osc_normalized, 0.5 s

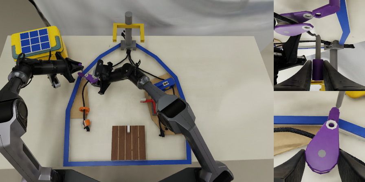R 440 164 56, 15 74 -66, 98 -21 -2, 42. L 473 231 126, 41 -72 -57, 86 50 -2, 13. Camera 9 14 857, 42 -5 -90, -2 -100 5

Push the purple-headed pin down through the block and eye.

[0.033, 0.087, -0.008, -0.002, 0.002, 0.010, 1.00, 0.000, 0.000, 0.000, 0.000, 0.000, 0.000, 1.00]
